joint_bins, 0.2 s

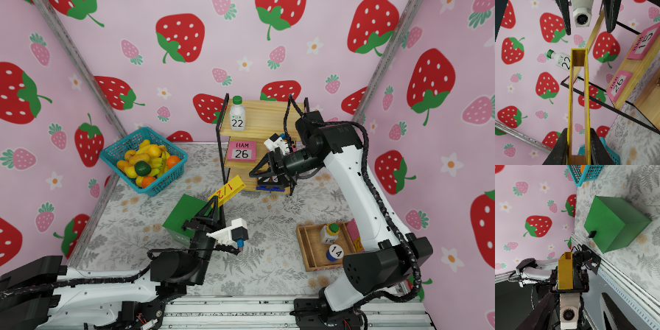R joints 14 95 108 -86 -59 18, 273 -87 340, -5 87 -49, 7 -49 -87, 44. L joints -74 78 32 67 -58 85, 227 23 297, 95 -25 18, 6 -43 -90, 17. Camera -52 -59 791, 63 0 -77, -1 -100 0

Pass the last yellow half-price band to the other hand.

130 133 131 127 126 128 126 128 128 128 128 128 128 0
